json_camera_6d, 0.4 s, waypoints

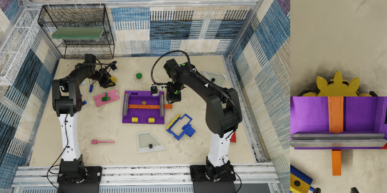R 132 16 916, -11 51 85, 5 -85 52, 31. L -208 -99 1085, 55 16 82, 46 76 -46, 60. Camera 898, -2 -51 -86
{"right": {"position": [0.132, 0.016, 0.916], "rotation": [-0.993, -0.097, -0.073, 0.045, -0.855, 0.517], "gripper": 0.031}, "left": {"position": [-0.208, -0.099, 1.085], "rotation": [0.696, -0.628, -0.348, 0.459, 0.762, -0.456], "gripper": 0.060}}

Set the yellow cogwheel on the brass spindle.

{"right": {"position": [0.127, 0.016, 0.913], "rotation": [-0.988, -0.137, -0.070, 0.084, -0.861, 0.502], "gripper": 0.062}, "left": {"position": [-0.206, -0.105, 1.073], "rotation": [0.687, -0.638, -0.347, 0.466, 0.754, -0.463], "gripper": 0.018}}
